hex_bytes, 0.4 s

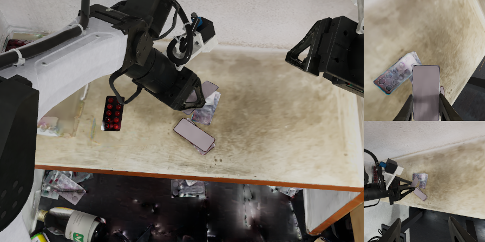R 169 457 298, -38 81 45, 88 47 -10, 61. L 15 632 344, 56 83 3, 61 -39 -69, 32. Camera 700, 0 90 43, 100 1 0

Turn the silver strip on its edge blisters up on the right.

80D8139A3A4A79194A582827884775616938559FFF
